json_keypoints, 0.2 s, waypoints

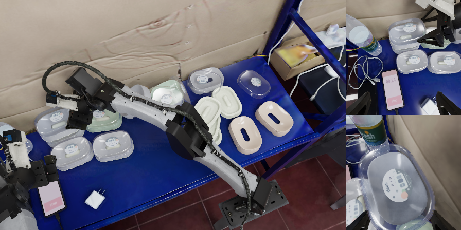R 470 202 114, 26 67 -70, 93 -36 0, 81. L 297 297 223, 65 -11 -75, -16 -99 0, 91. Camera -41 45 922, 42 -17 -89, -38 -93 0
{"right": {"points": [438.1, 121.5, 197.7, 422.5, 219.8, 113.8, 516.6, 183.3, 114.2]}, "left": {"points": [218.8, 309.7, 313.6, 287.8, 242.2, 223.3, 305.8, 351.6, 223.3]}}

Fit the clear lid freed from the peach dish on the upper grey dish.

{"right": {"points": [438.5, 123.7, 197.9, 427.0, 221.9, 115.1, 515.1, 187.6, 116.2]}, "left": {"points": [218.7, 309.7, 313.5, 287.8, 242.7, 223.2, 305.6, 351.2, 223.2]}}
